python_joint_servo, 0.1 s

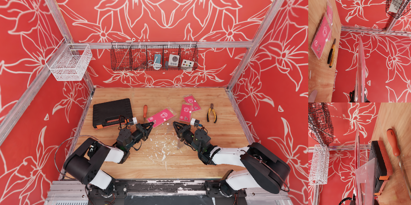R joints 41 82 20 54 3 91, 298 -60 156, 79 60 -12, -9 -7 -99, 17. L joints -29 88 16 69 19 -93, 299 76 155, 68 -74 -3, 7 3 100, 9. Camera -133 58 875, 64 0 -77, 0 -100 -1
right.servo_j([0.710, 1.429, 0.354, 0.946, 0.055, 1.584])
right.gripper.move(0.017)
left.servo_j([-0.502, 1.532, 0.280, 1.211, 0.330, -1.629])
left.gripper.move(0.009)

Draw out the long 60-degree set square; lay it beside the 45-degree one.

right.servo_j([0.710, 1.413, 0.349, 0.933, 0.056, 1.584])
right.gripper.move(0.006)
left.gripper.move(0.005)
